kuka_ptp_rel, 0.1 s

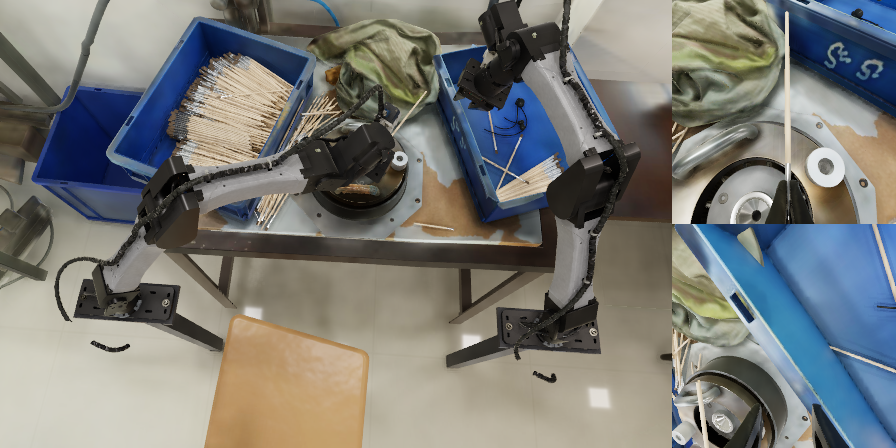R joints 23 127 130 -77 -8 44, 444 -242 159, 21 23 -95, -31 -91 -29, 34. L joints -63 132 114 -25 -23 -20, 335 -72 131, 66 -43 -62, -55 -83 0, 4. Camera -173 1 992, 36 1 -93, 7 -100 1

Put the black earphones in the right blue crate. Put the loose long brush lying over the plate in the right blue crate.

R: PTP_REL {A1 2.80, A2 0.01, A3 -0.74, A4 1.54, A5 0.04, A6 5.01}
R: GRIP(34.4)
L: GRIP(0.0)
